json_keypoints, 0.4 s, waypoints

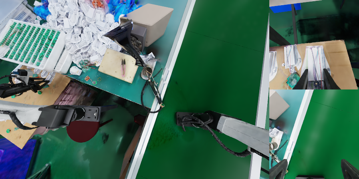R 276 -350 306, 44 3 -90, 0 -100 -3, 94. L 199 675 -76, 62 -37 -69, -50 -87 2, 26. Camera 74 4 442, 17 3 -99, 5 -100 -2
{"right": {"points": [223.0, -352.9, 413.5, 276.2, -292.9, 307.6, 275.9, -406.8, 304.1]}, "left": {"points": [124.8, 719.3, 7.5, 187.5, 655.1, -75.4, 210.4, 694.9, -76.2]}}

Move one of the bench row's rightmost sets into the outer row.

{"right": {"points": [222.9, -352.8, 413.6, 276.1, -292.8, 307.7, 275.8, -406.7, 304.3]}, "left": {"points": [44.1, 794.0, 14.0, 129.7, 778.4, -69.3, 130.6, 798.4, -69.7]}}
